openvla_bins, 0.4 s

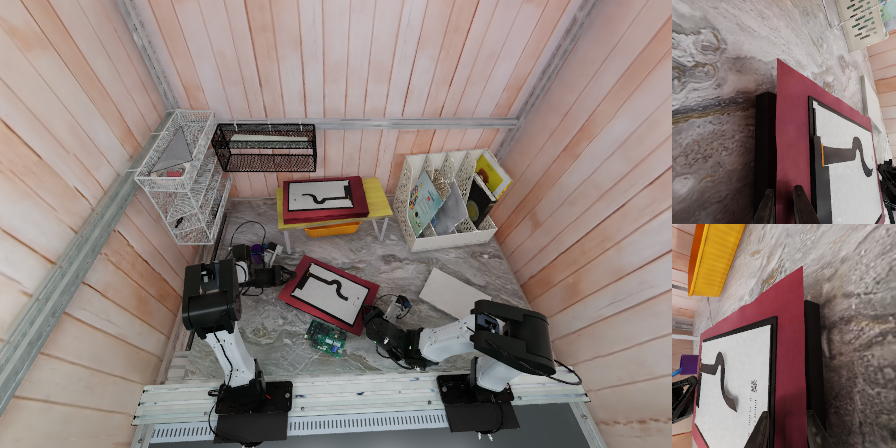R 99 273 874, -35 -30 89, 55 70 45, 22. L -150 178 944, 79 6 61, 60 -26 -76, 12. Camera 896, 2 -62 -78

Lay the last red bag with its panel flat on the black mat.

128 128 128 128 128 128 53 128 127 128 129 127 128 26
